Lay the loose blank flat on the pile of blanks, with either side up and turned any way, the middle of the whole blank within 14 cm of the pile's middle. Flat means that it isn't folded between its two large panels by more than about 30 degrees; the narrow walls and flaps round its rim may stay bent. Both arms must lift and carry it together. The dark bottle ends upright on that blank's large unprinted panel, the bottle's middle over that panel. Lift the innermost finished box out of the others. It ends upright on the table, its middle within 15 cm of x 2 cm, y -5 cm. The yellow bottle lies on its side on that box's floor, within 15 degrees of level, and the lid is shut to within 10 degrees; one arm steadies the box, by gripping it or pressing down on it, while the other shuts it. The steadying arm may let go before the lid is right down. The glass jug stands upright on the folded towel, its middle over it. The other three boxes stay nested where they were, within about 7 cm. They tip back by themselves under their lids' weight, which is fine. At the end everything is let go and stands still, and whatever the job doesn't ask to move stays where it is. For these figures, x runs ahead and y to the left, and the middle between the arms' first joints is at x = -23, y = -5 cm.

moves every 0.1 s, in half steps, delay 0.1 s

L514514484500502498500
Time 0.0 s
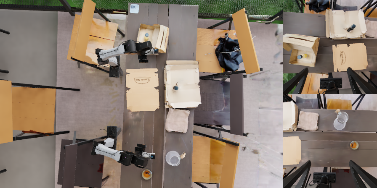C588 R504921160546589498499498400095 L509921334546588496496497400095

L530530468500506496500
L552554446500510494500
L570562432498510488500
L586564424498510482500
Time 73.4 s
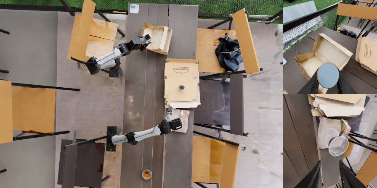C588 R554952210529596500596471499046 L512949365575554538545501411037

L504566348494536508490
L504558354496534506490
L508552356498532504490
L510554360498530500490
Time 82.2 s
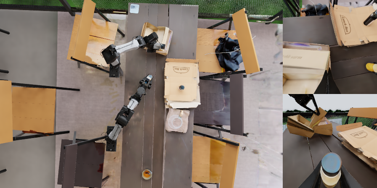C588 R515981305551522583586499448037 L530964354560579487481499402001

R498446496506500496490 L470384506494500460500
R498474496 L460376508494502450500
R498470496 L466402502496504458500
R498466498506500496490 L472412496496508458500
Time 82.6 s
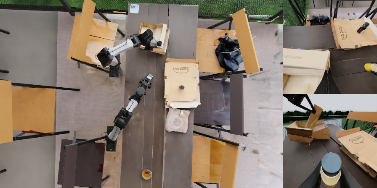C588 R515975305551522583586499448037 L525951356571569487484498401001

R498466498506500496490 L478416496496510460500
R498466498506500496490 L474414498498508458500
R500468498506500496490 L484420496502510464500
R500476500506500498490 L488426494504510466500
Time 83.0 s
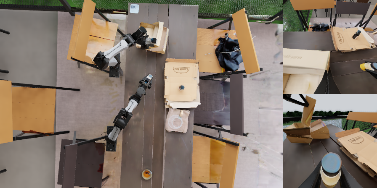C588 R515973305551521584586499448037 L520945356579559485485495401001

R500490500 L490432494504510468500
L488436498504508470500
L490436496506508472500
L492436496506508474500
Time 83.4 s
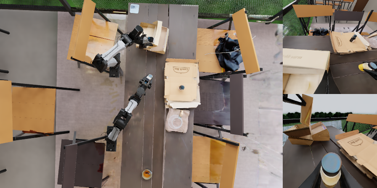C588 R515971304551519584586499448037 L517940357584552484484495401001

L492440496506508474500
L490442496506508474500
L490444496508508476500
L492448496508506478500
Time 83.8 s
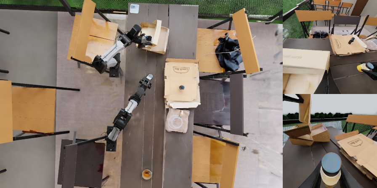C588 R515970305551518584586499448037 L516937357586547482483494402001

R500504500 L496452494510506480500
R500504500 L498456494510506482500
R500504500 L498458496510506484500
R500504500 L500460496508506484500
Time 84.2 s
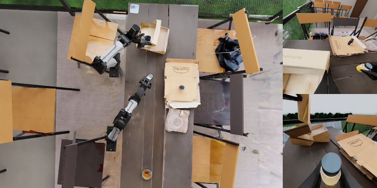C588 R515970305551518584586499448037 L515936357587545482483494402001

R500504500 L500460498508506484500
R498504500 L500464498508504486500
R498504500 L500472498508504490500
R500504500 L502482500506502494500
